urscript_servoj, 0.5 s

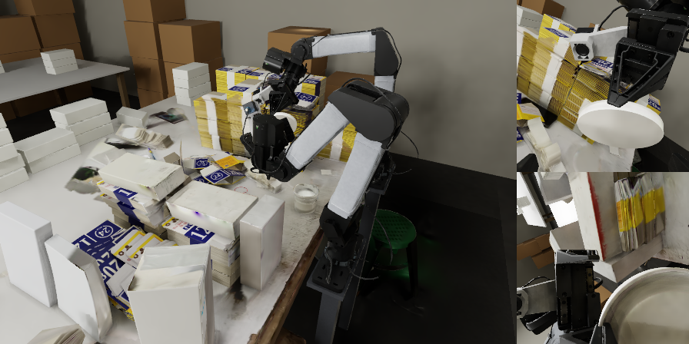R joints 12 96 87 -64 -54 38, 313 -21 365, 0 83 -56, -29 -54 -79, 2. L joints -8 78 23 56 60 -27, 293 43 342, 39 -92 1, -83 -34 44, 95. Camera -103 822 715, 42 -75 -51, -87 -49 0
servoj([0.2168, 1.6781, 1.5221, -1.1168, -0.9403, 0.6616]) # right
rq_move(250) # right
servoj([-0.1351, 1.3682, 0.4063, 0.9731, 1.0392, -0.4763]) # left
rq_move(0) # left

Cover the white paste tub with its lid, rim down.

servoj([0.2237, 1.6569, 1.5513, -1.1142, -1.0312, 0.7419]) # right
rq_move(255) # right
servoj([-0.1396, 1.3857, 0.3978, 1.1890, 1.0999, -0.5301]) # left
